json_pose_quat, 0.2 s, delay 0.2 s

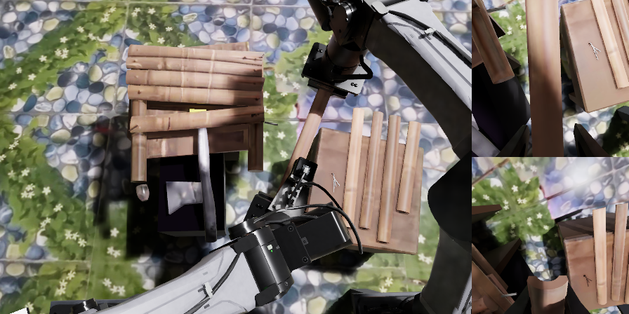R 423 -137 360, 8 -6 -100, -41 -91 2, 24. L 194 -38 343, 44 -21 -87, -44 -90 -1, 48. Camera 120 51 943, 28 -2 -96, -2 -100 1
{"right": {"position": [0.423, -0.137, 0.360], "rotation": [0.020, 0.977, -0.207, 0.044], "gripper": 0.024}, "left": {"position": [0.194, -0.038, 0.343], "rotation": [0.053, 0.943, -0.217, 0.246], "gripper": 0.048}}

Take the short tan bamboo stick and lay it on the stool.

{"right": {"position": [0.432, -0.146, 0.332], "rotation": [0.017, 0.978, -0.206, 0.040], "gripper": 0.000}, "left": {"position": [0.184, -0.029, 0.367], "rotation": [0.047, 0.945, -0.203, 0.251], "gripper": 0.047}}
